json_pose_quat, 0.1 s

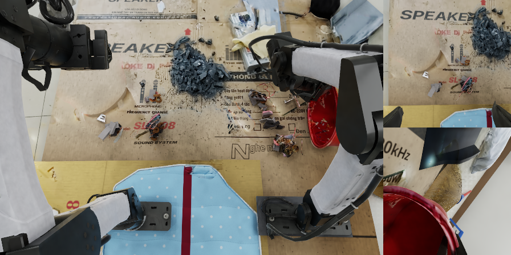R 347 -311 101, 16 -86 -48, 53 -34 77, 5. L 276 263 333, 47 -1 -88, 0 -100 1, 92. Camera -10 34 716, 35 5 -94, 2 -100 -5
{"right": {"position": [0.347, -0.311, 0.101], "rotation": [0.502, 0.815, 0.280, -0.077], "gripper": 0.005}, "left": {"position": [0.276, 0.263, 0.333], "rotation": [0.004, 0.971, 0.003, 0.240], "gripper": 0.092}}

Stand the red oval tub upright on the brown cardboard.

{"right": {"position": [0.346, -0.311, 0.121], "rotation": [0.496, 0.821, 0.271, -0.072], "gripper": 0.000}}
